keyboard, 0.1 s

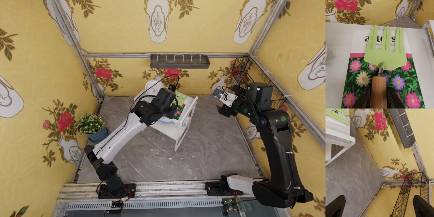R 299 460 448, -18 49 85, 45 -73 52, 92. L 47 541 458, 36 63 69, 89 -1 -46, 27. Camera 894, 1 77 64, 100 -1 0

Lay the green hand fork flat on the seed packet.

L> z19
